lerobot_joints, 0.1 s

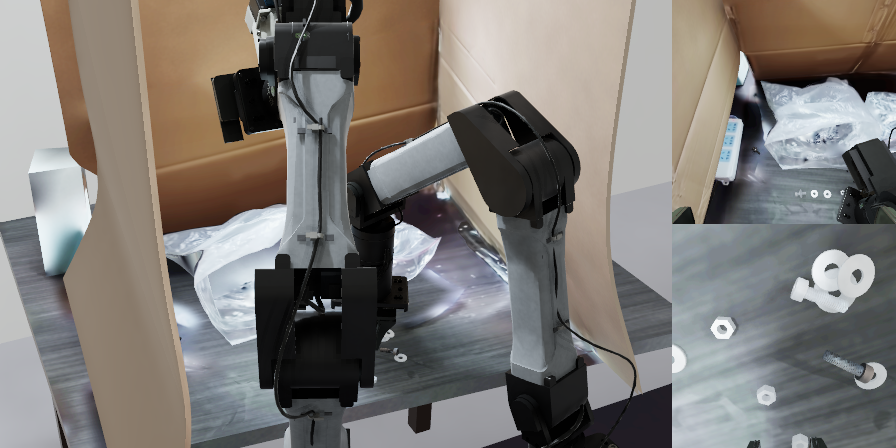R joints 17 103 65 -50 0 44, 305 -58 44, 4 1 -100, -45 -89 -3, 25. L joints -23 65 99 -68 -18 -12, 269 90 424, 84 -2 -54, -3 -100 0, 92. Camera -669 438 844, 79 -37 -49, -42 -91 0
{"right_j1.pos": 16.8, "right_j2.pos": 103.0, "right_j3.pos": 64.9, "right_j4.pos": -49.7, "right_j5.pos": 0.3, "right_j6.pos": 43.5, "right_grip.pos": 27, "left_j1.pos": -23.4, "left_j2.pos": 64.9, "left_j3.pos": 98.5, "left_j4.pos": -68.2, "left_j5.pos": -18.4, "left_j6.pos": -12.2, "left_grip.pos": 100}

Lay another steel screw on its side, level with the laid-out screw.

{"right_j1.pos": 10.0, "right_j2.pos": 111.9, "right_j3.pos": 77.7, "right_j4.pos": -53.8, "right_j5.pos": 0.1, "right_j6.pos": 56.0, "right_grip.pos": 37, "left_j1.pos": -23.4, "left_j2.pos": 64.9, "left_j3.pos": 98.5, "left_j4.pos": -68.2, "left_j5.pos": -18.4, "left_j6.pos": -12.2, "left_grip.pos": 100}
